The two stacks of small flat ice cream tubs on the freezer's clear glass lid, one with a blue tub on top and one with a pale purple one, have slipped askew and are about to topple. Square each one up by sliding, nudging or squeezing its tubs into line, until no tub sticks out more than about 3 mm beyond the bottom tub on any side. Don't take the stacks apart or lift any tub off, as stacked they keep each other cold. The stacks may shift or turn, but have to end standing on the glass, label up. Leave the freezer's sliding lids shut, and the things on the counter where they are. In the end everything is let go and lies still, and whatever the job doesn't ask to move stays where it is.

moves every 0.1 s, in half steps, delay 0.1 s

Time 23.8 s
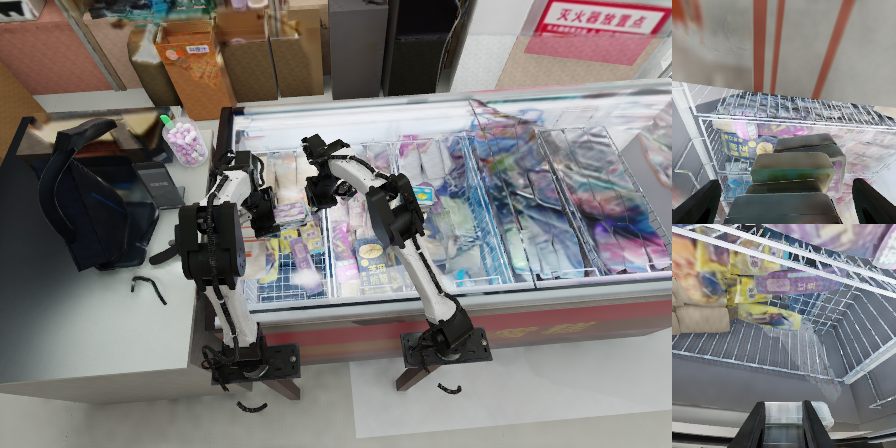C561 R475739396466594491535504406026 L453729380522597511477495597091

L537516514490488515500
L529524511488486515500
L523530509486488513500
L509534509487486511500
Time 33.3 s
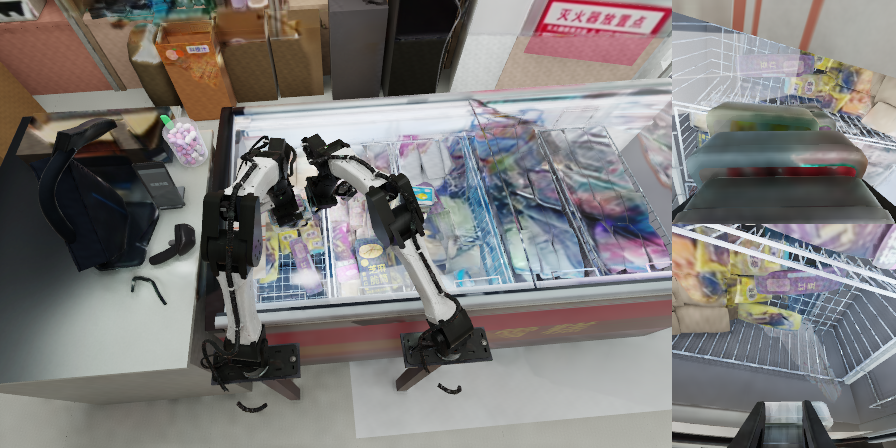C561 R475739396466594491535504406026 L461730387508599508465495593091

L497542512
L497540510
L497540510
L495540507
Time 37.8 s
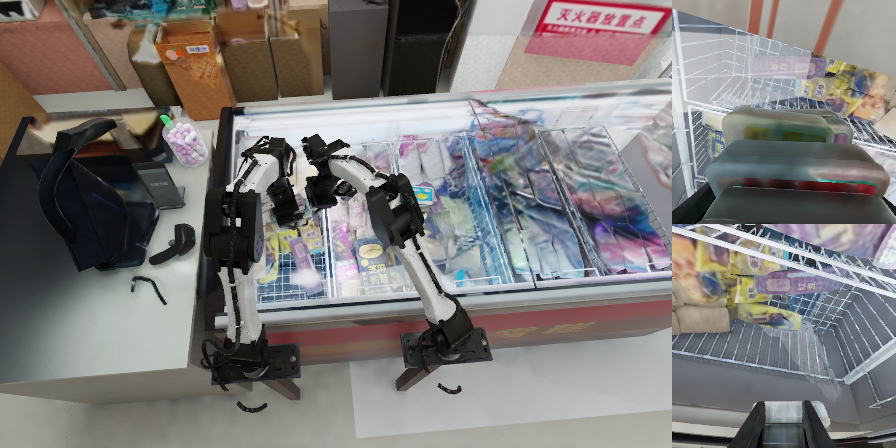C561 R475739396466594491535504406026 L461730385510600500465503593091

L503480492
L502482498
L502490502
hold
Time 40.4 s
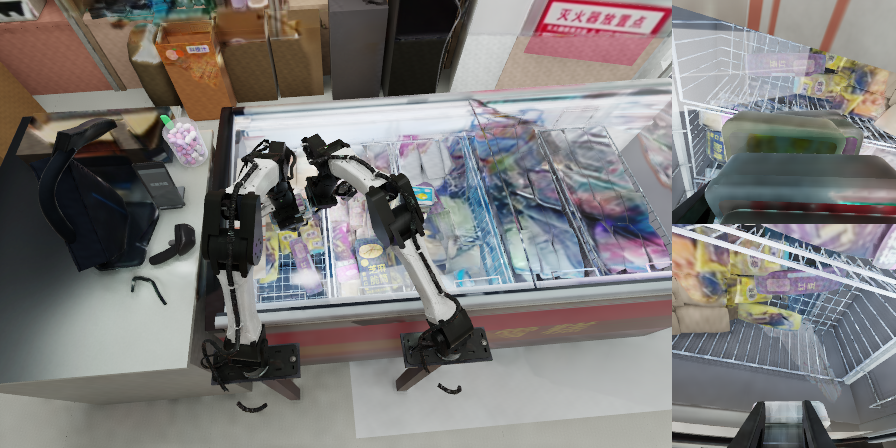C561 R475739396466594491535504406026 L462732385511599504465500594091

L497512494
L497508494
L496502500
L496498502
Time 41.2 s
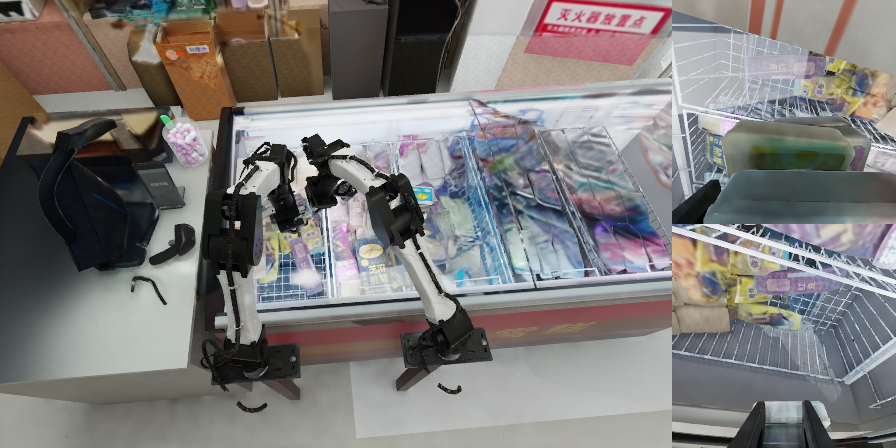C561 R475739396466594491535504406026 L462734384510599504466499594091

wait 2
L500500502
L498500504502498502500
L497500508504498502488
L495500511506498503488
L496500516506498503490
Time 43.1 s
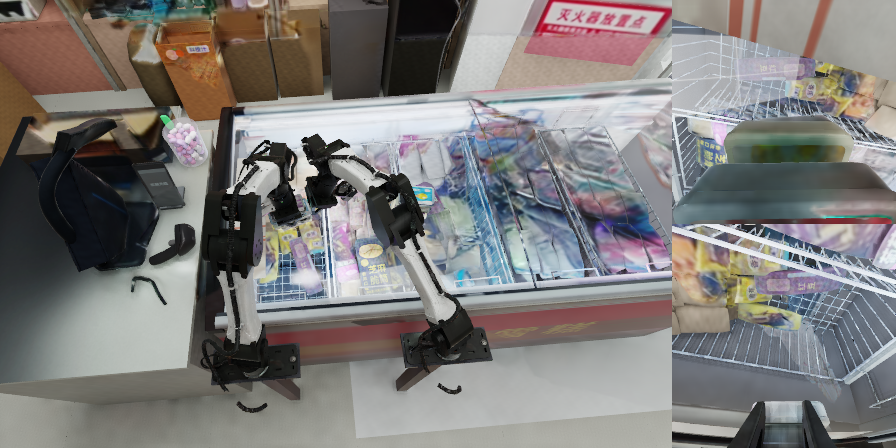C561 R475739396466594491535504406026 L461733387507599508466495594061

L497502512504500500505
L499502506502500500531
L500504498498500500528
L493502489496500496515
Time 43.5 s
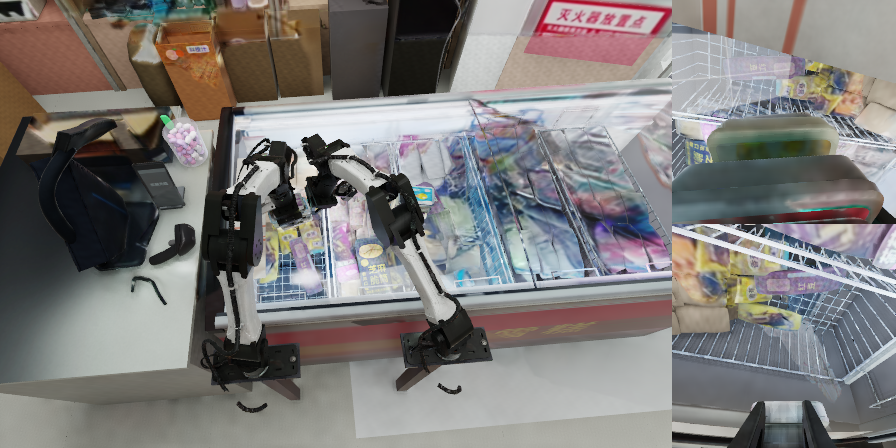C561 R475739396466594491535504406026 L460733390506599513465490593085

L480502480495500491500
L459498469496502483500
L442494461497504475500
L436482458500506468500
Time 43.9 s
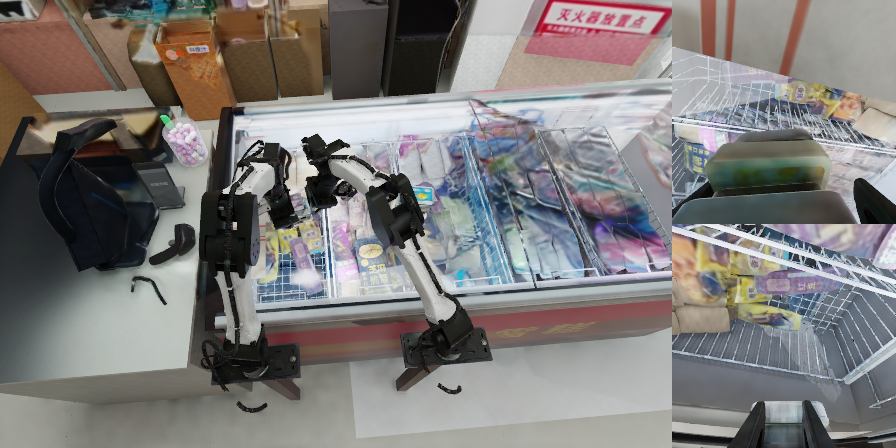C561 R475739396466594491535504406026 L457734389506599513465490593093

L440476463504508462500
L459480467506512462500
L477484469506514462500
L501498478506514466495
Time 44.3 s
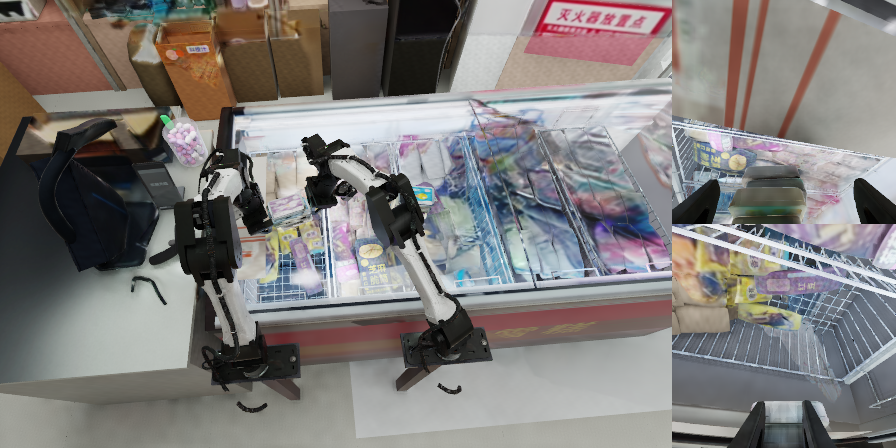C561 R475739396466594491535504406026 L441732384518597515461493592093

L514506483505512470495
L522516486503510478464
L525524491502508484467
L523530493499506488460
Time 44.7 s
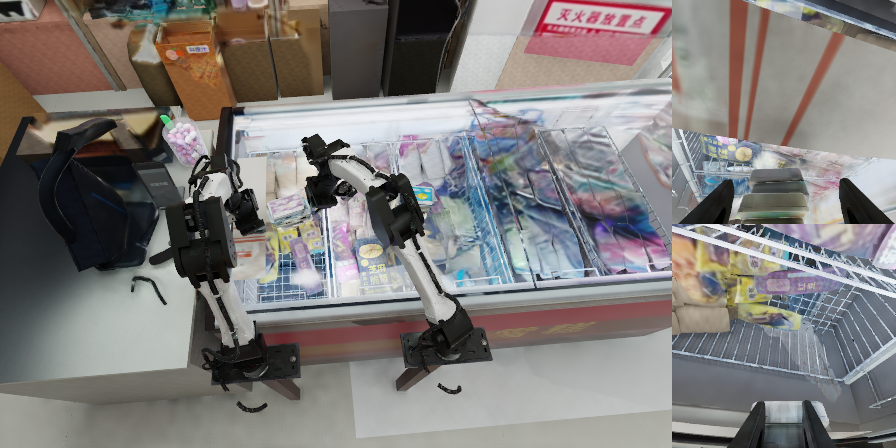C561 R475739396466594491535504406026 L440733383527595517464494593065

L523534493497504490471
L525534493495504489483
L527536491493502487500
L530536487491502487500
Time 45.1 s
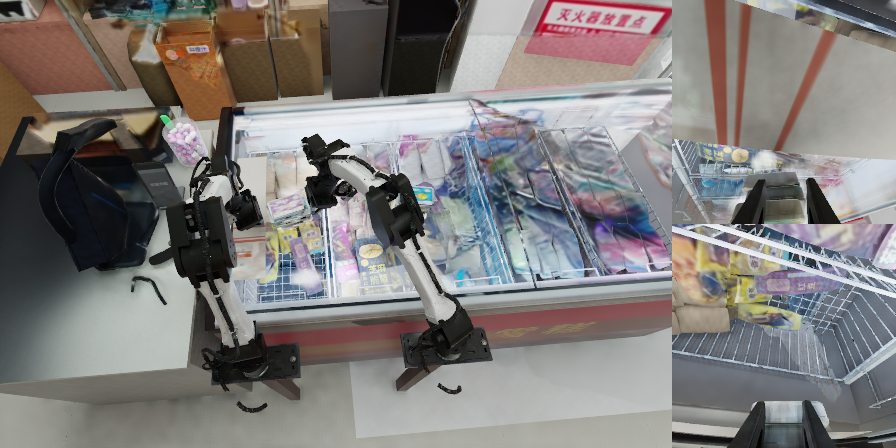C561 R475739396466594491535504406026 L440735384526594520464491593028

L534536486490502485500
L534532484490502485500
L534530484490502485500
L530528481490502485500
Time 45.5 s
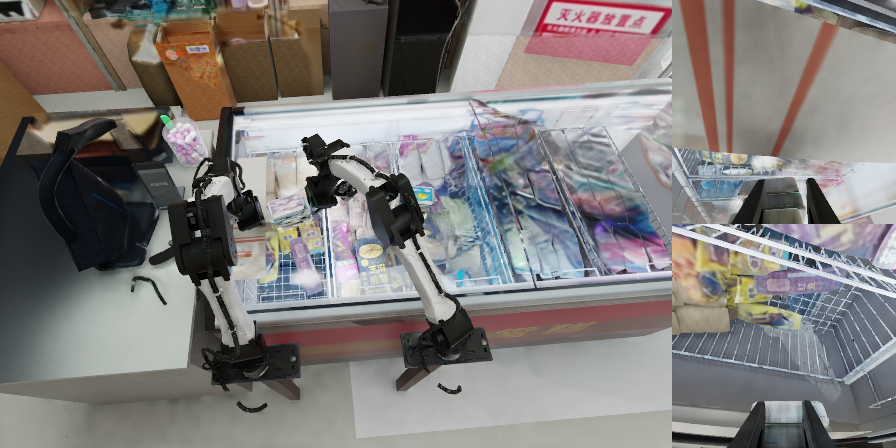C561 R475739396466594491535504406026 L441737385527594520465490593028

L528526481490502485500
L527526479489500487500
L527526479487500486500
L527526479487500486500
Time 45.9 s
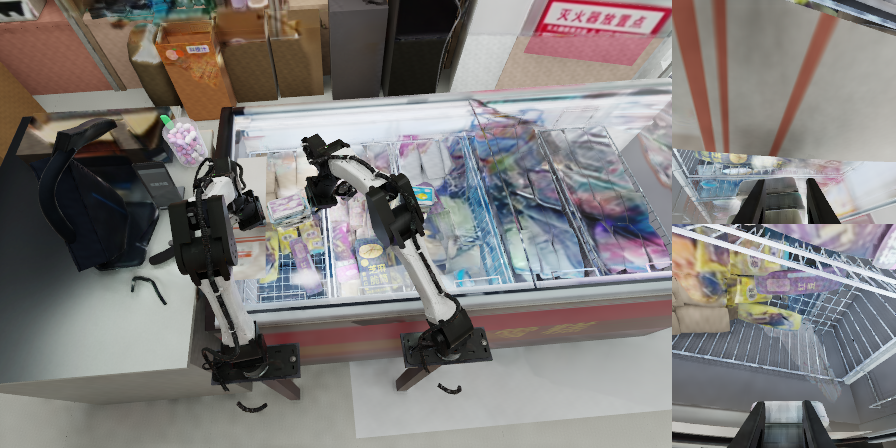C561 R475739396466594491535504406026 L441737386528594521465490593028

L522520482489500489500
L516512484493500491500
L509504489494500495500
L505500493
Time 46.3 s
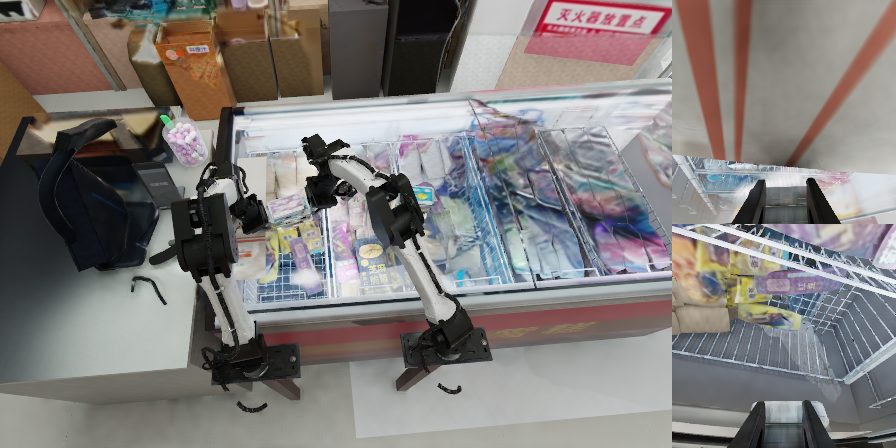C561 R475739396466594491535504406026 L444740384532593517466495594028

L500500496
L500500496
hold
hold
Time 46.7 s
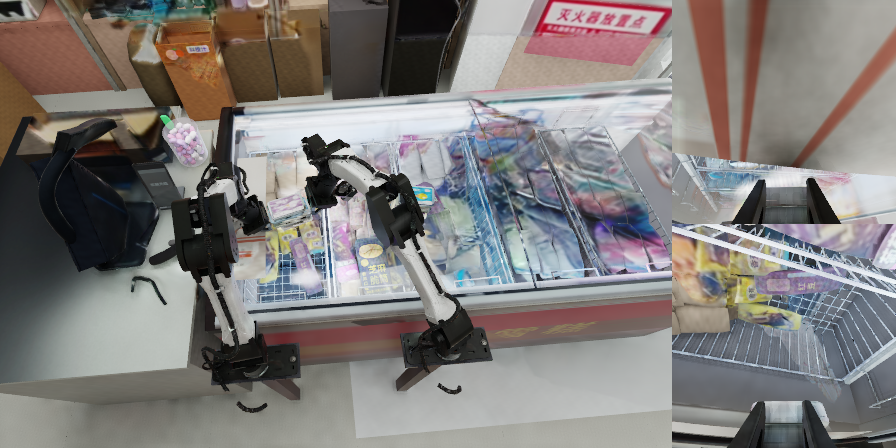C561 R475739396466594491535504406026 L444740383533593516465496594028

hold
L498496504
L498496504
L497496506
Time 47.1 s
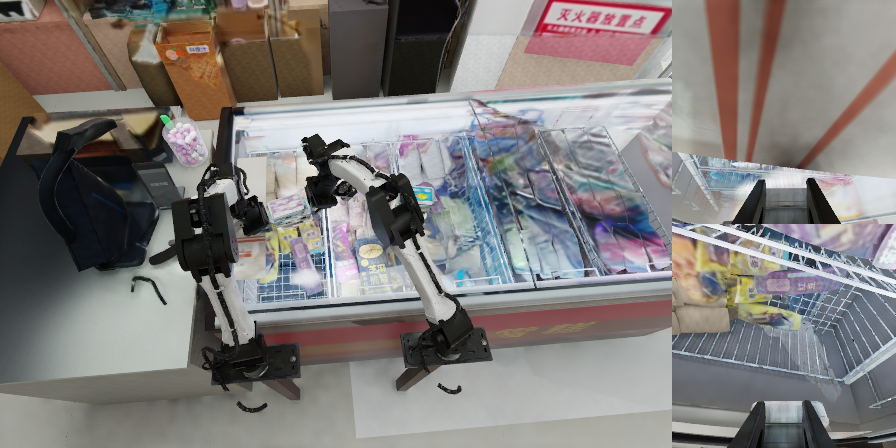C561 R475739396466594491535504406026 L445740382533593515465497594028

L497496506
L497496506
L497498506
L498498504
hold
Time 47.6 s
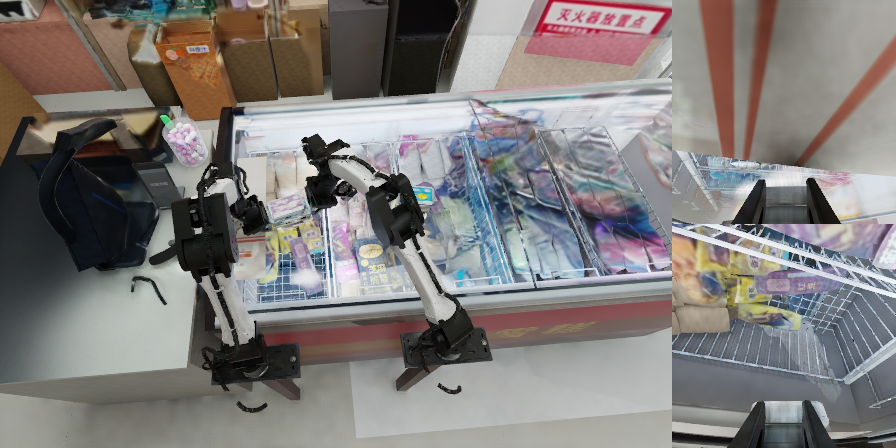C561 R475739396466594491535504406026 L445740383533593516465497594028

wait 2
R498500500 L502502500
R498502498 L504500502
R496502498500500502500 L509500505502498500500
R494502495498498504500 L513500506
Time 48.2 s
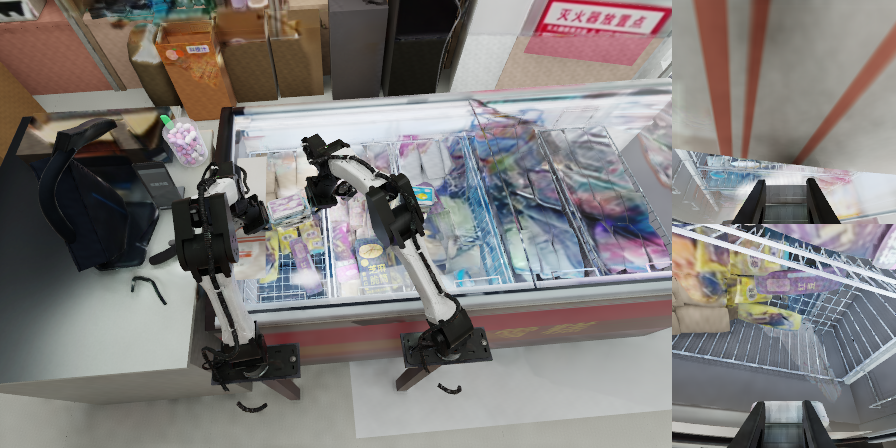C561 R475739396466594491535504406026 L445740383533593515466497594028

R493500495 L519500508
R488498497 L523500513502496498500
R487498494499498506500 L522500515
R485498492499496508500 L520500516504496498500
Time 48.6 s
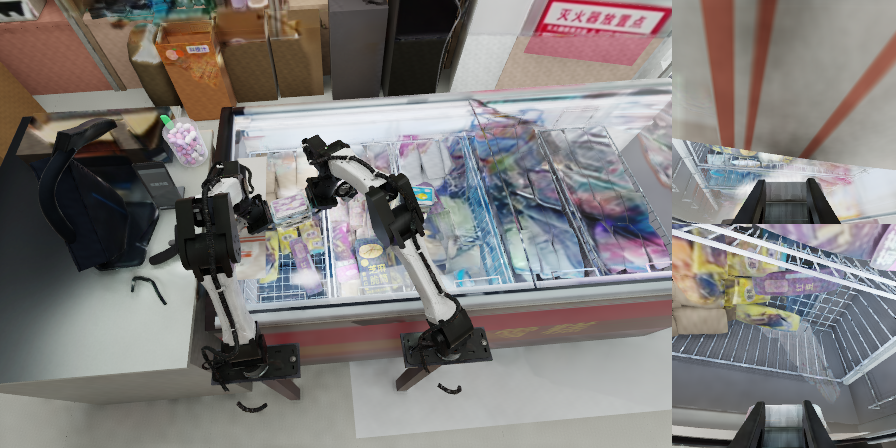C561 R475739395466594491535503406026 L448740383533593514465498594028

R485498492499496508500 L520500518506496499500
R480494496501496508500 L518498520506498499500
R480494496501496508500 L514498520506498499500
R480492496501496508500 L510498519506498499500
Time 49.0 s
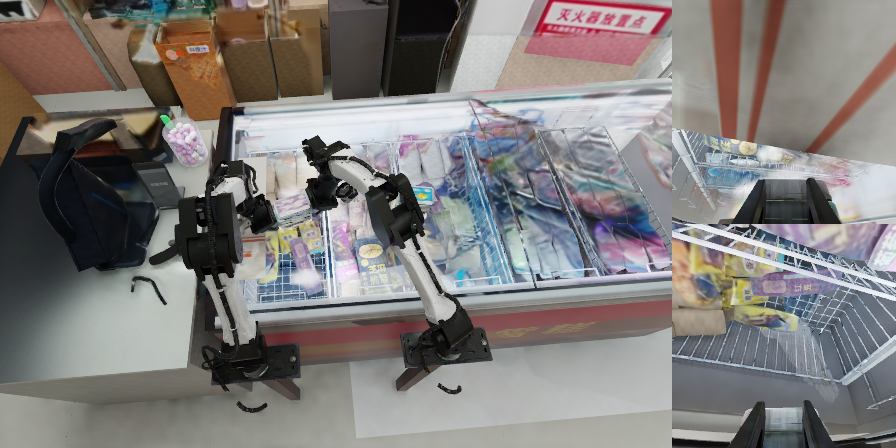C561 R476740395467594490535502406026 L450740383533593514464499593028

R480492496501496508500 L508498517508498499500
R480492496501496508500 L508498517508500499500
R480494496501496508500 L508498517508500499500
R482494496501498506500 L508498517508500499500
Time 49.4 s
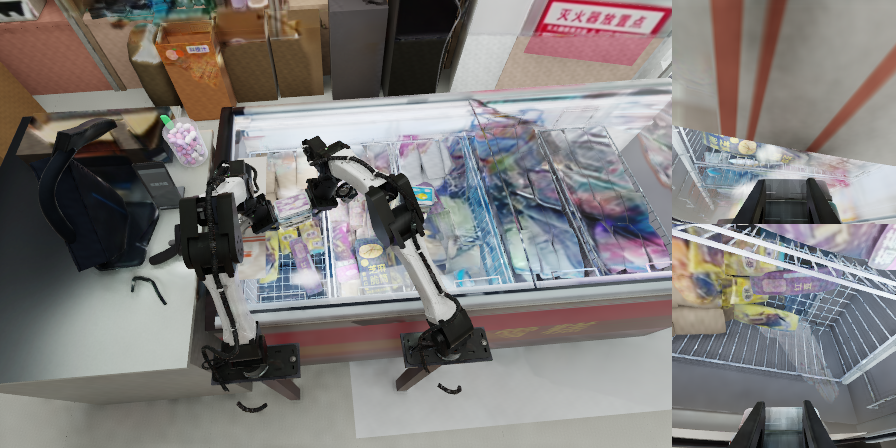C561 R475740395466593490535502406026 L450740383533593514463499593028

R485494494499498506500 L506498515506500499500
R485494494 L505498511
R492494501 L497498508
R499494506 L490498503
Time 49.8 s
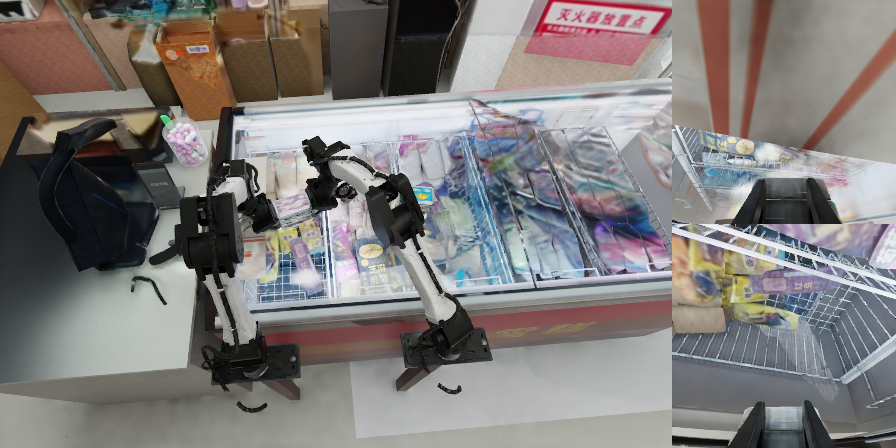C561 R475740394465593490535503406026 L450740384533593515463498593028

R511492513 L481498494
R518492518 L471498491
R522484521 L469490488
R528478521 L470484484502502496500
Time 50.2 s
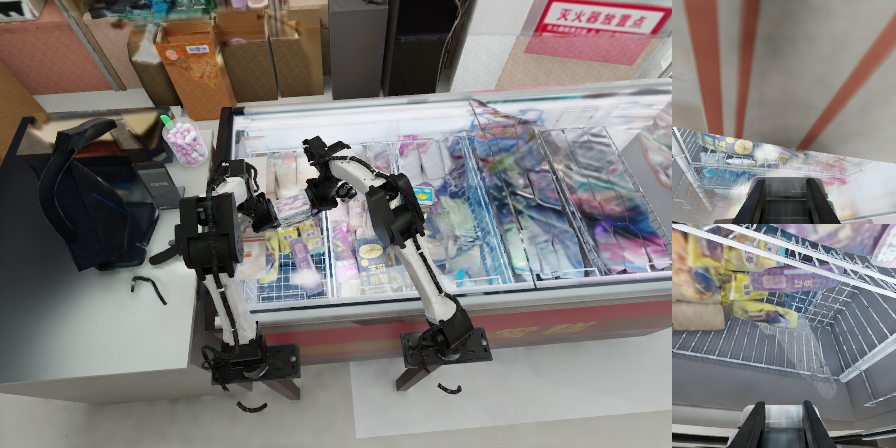C561 R475740394464593489537503407026 L450740385533593517463497593028

R530470520 L472476481500502496500
R536464520 L476468479501504494500
R536462516500504500500 L480462480503504492500
R539460511498506502500 L484458478503504490500
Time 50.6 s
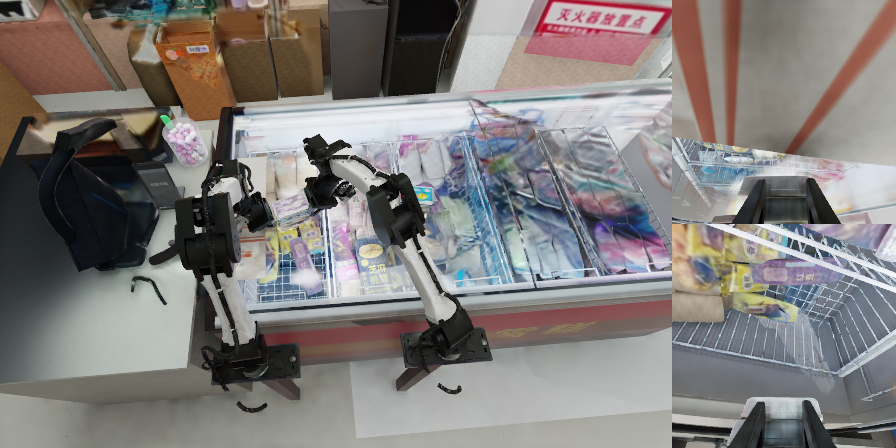C561 R474738394461591488539504408026 L448739386535592518462496593028

R539464509496506504540 L486458482503504488540
R541476507494506503540 L486458484504504486540
R539492509494506499540 L488462484503502490540
R539502509494506495529 L488464484503502494526
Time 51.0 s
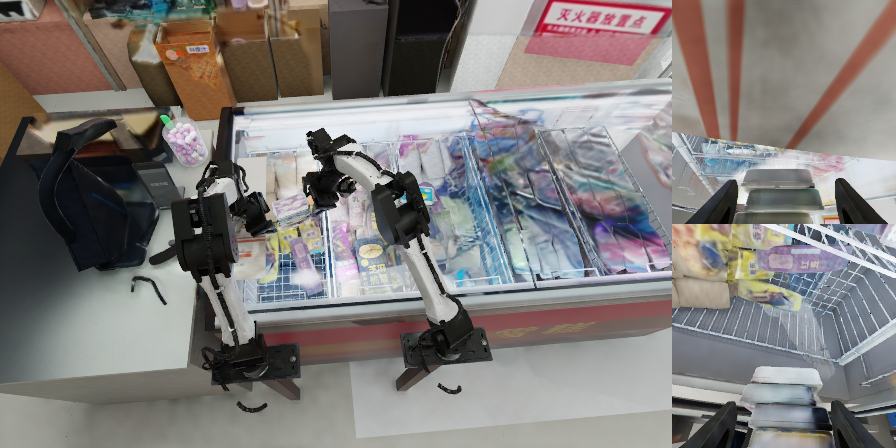C561 R474732395455589488539507408070 L447738385540590519463497593072

R539504511497506494520 L490468485502502496517
R537504512497506492506 L488468484
R539502513497506492500 L488470484
R535502512499506492500 L488474484
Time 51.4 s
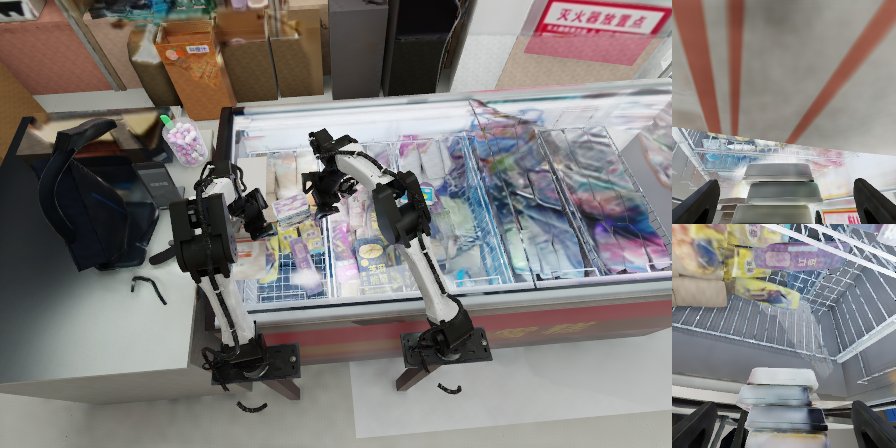C561 R475733394455588486539506408093 L447736385542589520463496593093

R525500507499504492500 L493484487
R514500502499502494500 L499496490
R506500497 L501504494
L500504498
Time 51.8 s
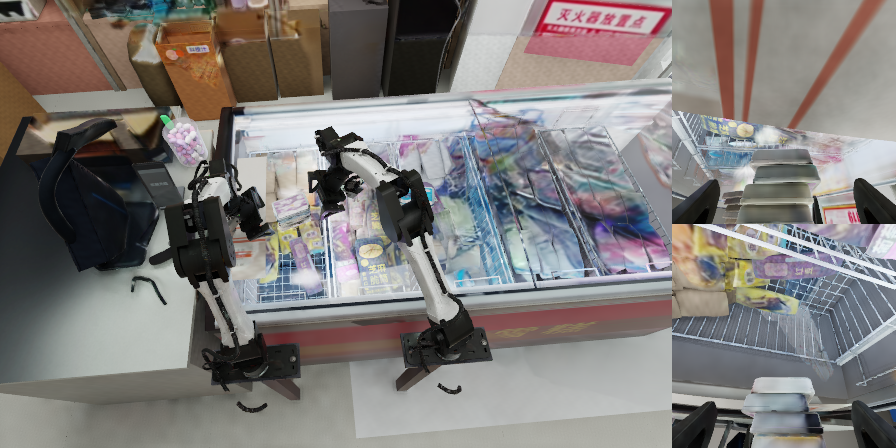C561 R479733396456589486536503407093 L445733384542588521463496593093

hold
R498496504
R496496504
R496496504
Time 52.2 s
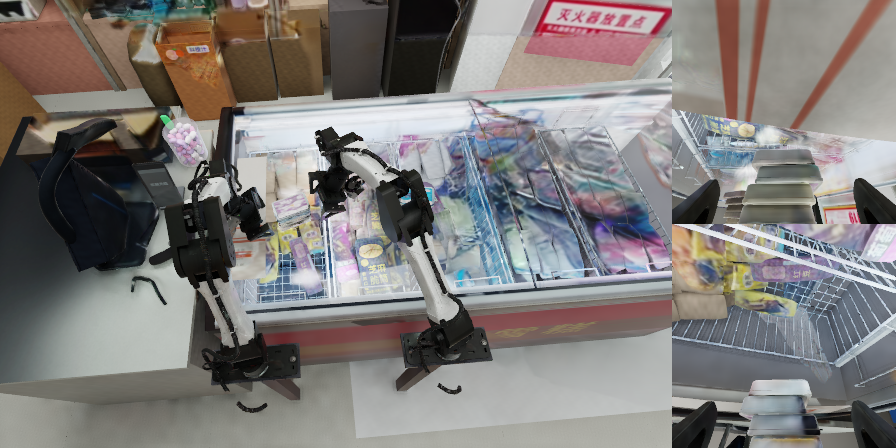C561 R479733396457589486536503407093 L446733383542588520464496593093

hold
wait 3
R493502495498500502500 L506504501500500498500
R487502492496500504500 L510504499499500494500
R479502488495500507500 L520504500499500492500
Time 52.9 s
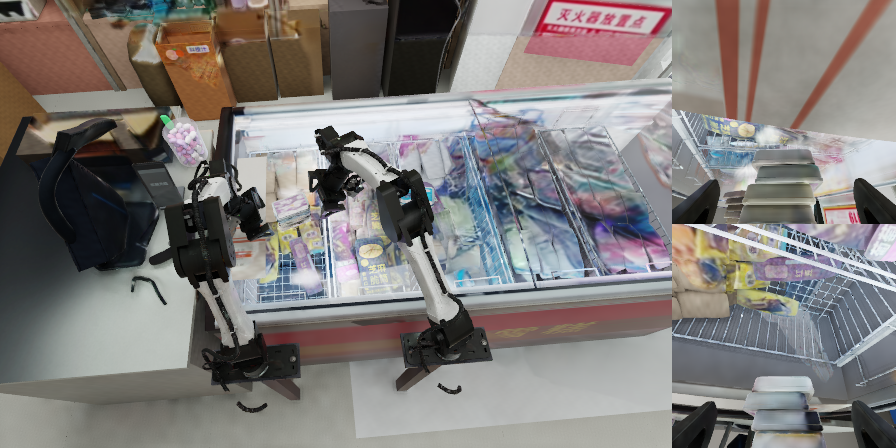C561 R479732396457589487536504407093 L446733383542588520464496593093

R472502483493500509500 L530506501499500490500
R460504477491500509500 L540506503499500492500
R451506474493500507500 L545508507499498494500
R448506476493500507500 L547510509
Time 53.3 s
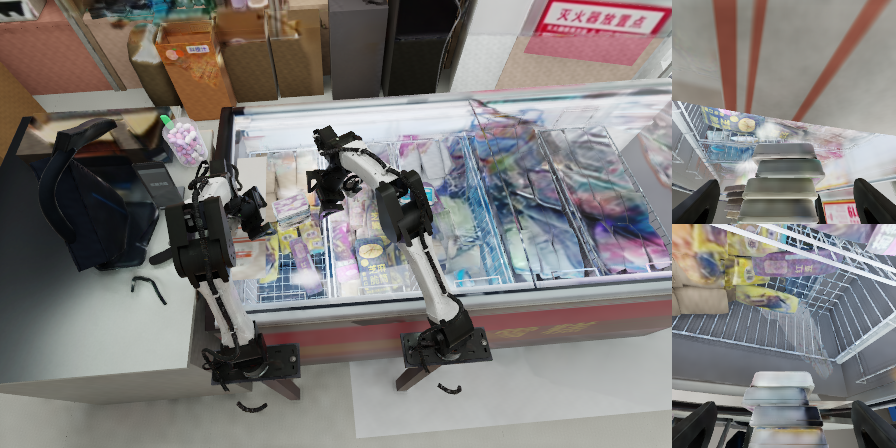C561 R477732395456589486537504407093 L448732384545587521464497593093

R450508480495502506500 L545510511
R463510492495504506500 L529510511
R474514499493504505500 L517510510
R479516504495504506500 L511510511
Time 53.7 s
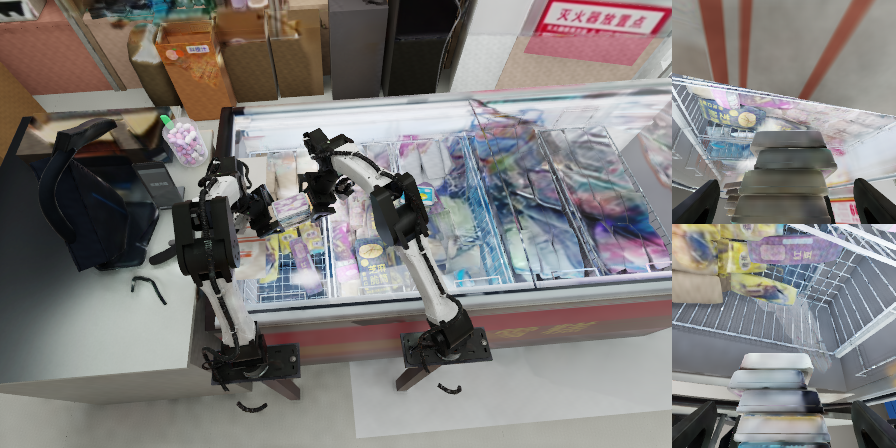C561 R472730392456588485538503408093 L453732385546586520464497593093

R484522502494504503500 L509510511
R489534495490504501500 L509510511
R491534495490502501500 L509510511
R491536493490502501500 L509510511
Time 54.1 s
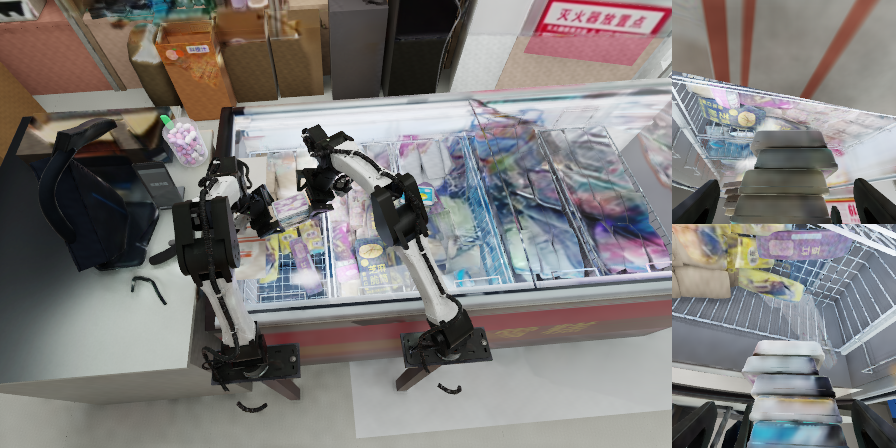C561 R471728394454588488537507407093 L453732385546586520463498593093

R491538491488502501500 L507510511
R493542489488502499500 L505508509
R493538491490502499500 L501504506
R495524493494502499500
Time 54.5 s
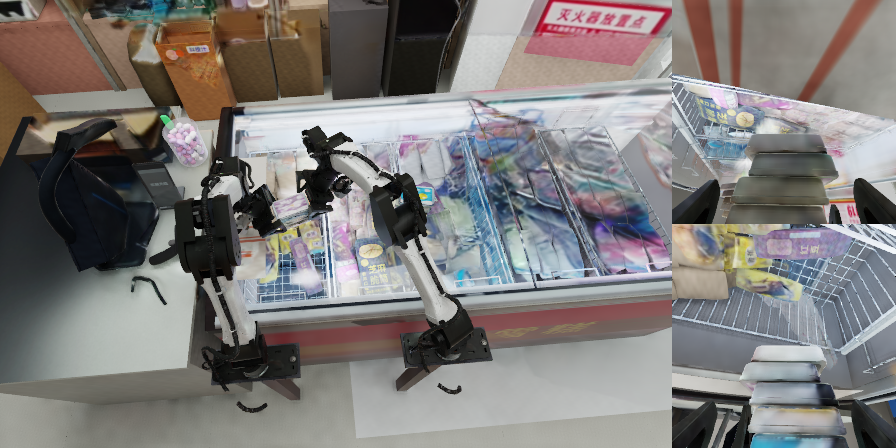C561 R470730393454588486537504407093 L454734386546586520463498593093

R494506495
R494500497
hold
hold
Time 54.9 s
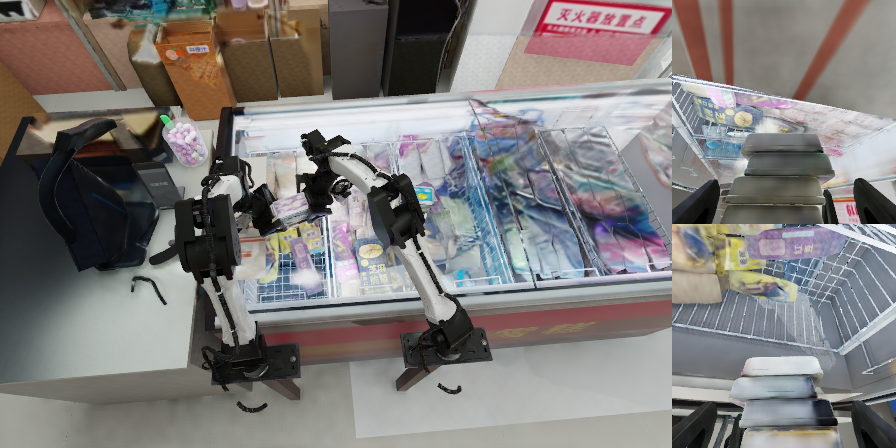C561 R470732392454587484536502407093 L454733387546586521463498593093

hold
hold
R502496502
R500494502
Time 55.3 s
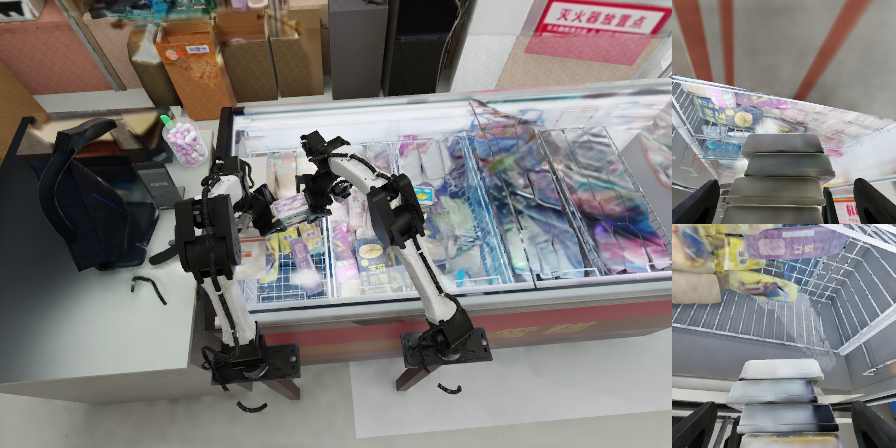C561 R469733392454587484536502407093 L454734387546586521463498593093

R502494504502500500486 L500500498500502500487
R502494504500500500486 L500500496500502500487
R502494504500500500484 L500502496500502500484
R502494504500500500491 L500502496500500500491
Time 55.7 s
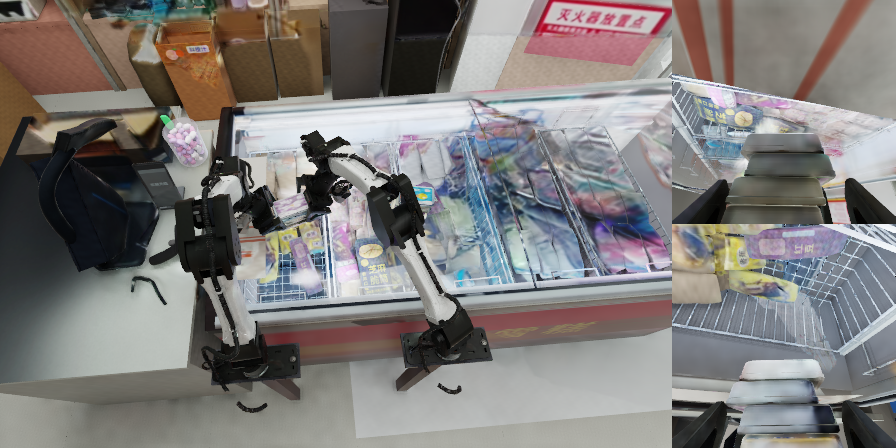C561 R469733392454587484536502407078 L454734387546586521463498593079

R502494504502500500489 L500502496500500500488
R502494502500500500493 L500502496500500500492
R502496502500500500491 L500502496500502500491
R502496502500500500494 L500502496500502500495
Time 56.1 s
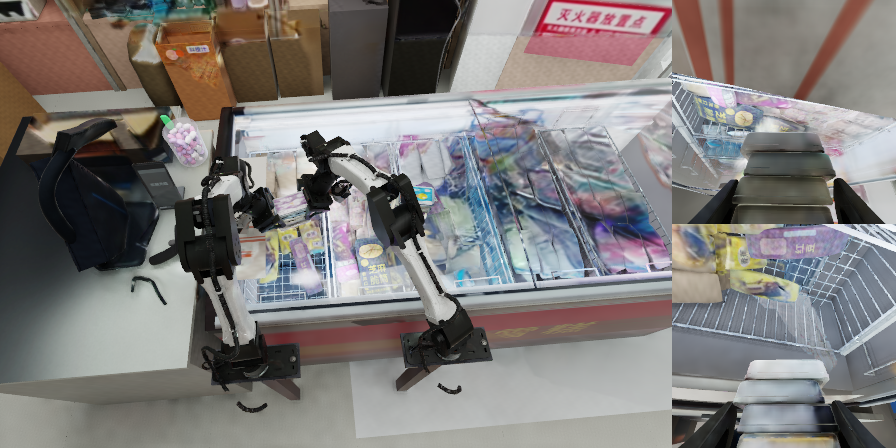C561 R469733393454587484536502407065 L454733387547586521463498593064

R504496500500500500493 L500502496500500500493
L500502496500500500495
L500502496
L500502496
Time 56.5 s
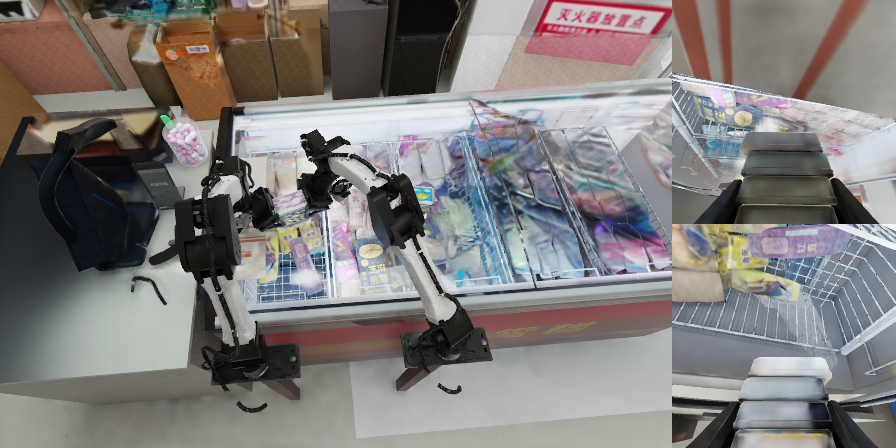C561 R469733393453587485536503407060 L454733387547586521463498593060

R502500496498498500506 L501502494498500500506
L501502494
R500500496498500500509 L500502496498500502508
L500502496
R500500496498500500514 L500502496498500502514
L500502496
R500500500500500500515 L498502496500500502515
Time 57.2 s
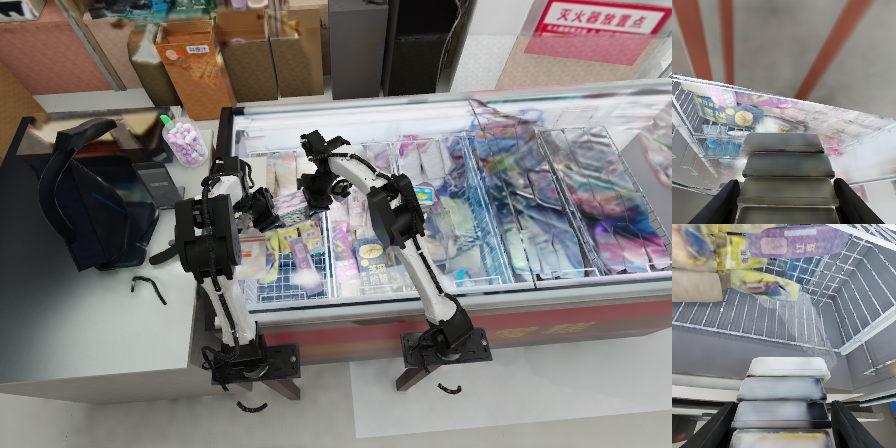C561 R469733392454587484536502407069 L454734386547586520463498593069

R500500502502500500507 L498498502500500502507
R500500504502500500518 L498496504502500502517
R500500504502500500514 L498496504502500502514
R503500506502500500508 L492496503502500502508
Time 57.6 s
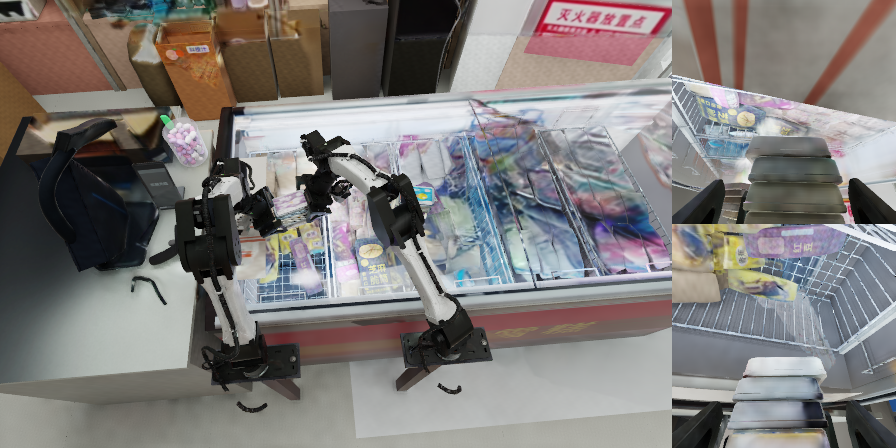C561 R469733392454587483536501407090 L455734386547586520463499593089

R507500509 L486496502
R515500514504498500500 L478496499
R522500519 L470496497504500502500
R526502521 L468498494
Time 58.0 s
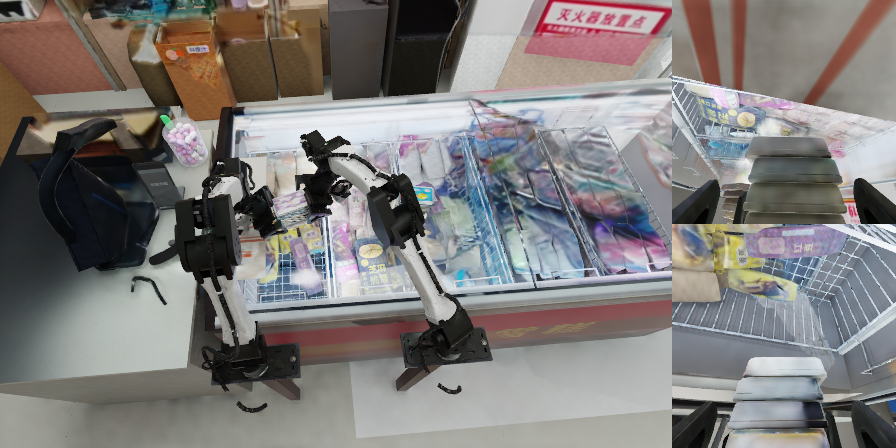C561 R470733392454587483537502407093 L454734386547586520463499593093

R528502519504502500500 L466498494504500500500
R520508514 L475502493
R513514508 L485508492
R507518507 L491516493
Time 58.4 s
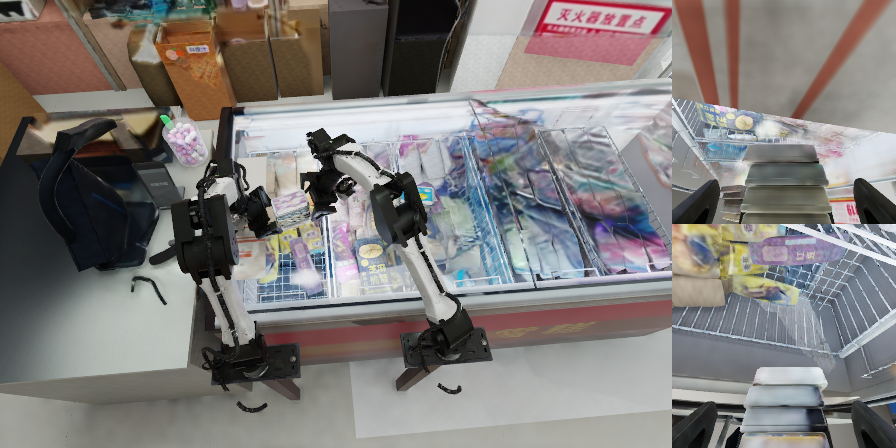C561 R473733394454587484537502407093 L451735386546586521463497593093

R505524509 L490522497
R503524512 L490524501
R502526514506500503500 L489526505
R498520514506500503500 L492524503
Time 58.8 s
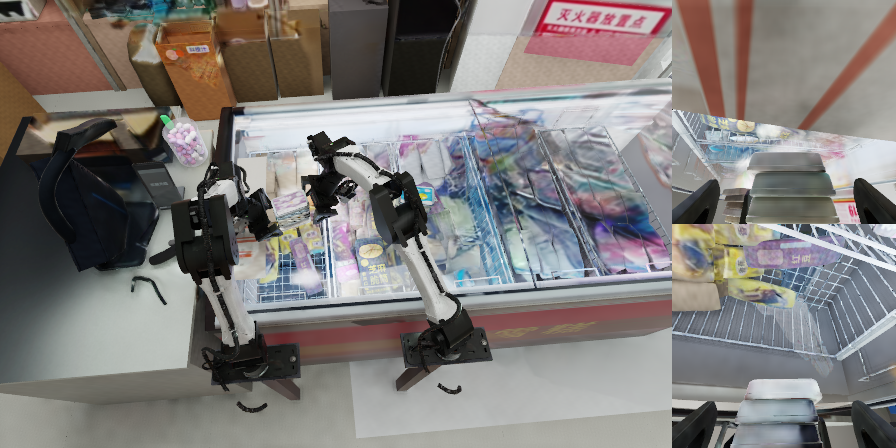C561 R473735393454587483537501407093 L451736385546586521464497593093

R497520510 L496524502
R495522506 L502520500
R492522499 L506520503
R490520499 L508518501
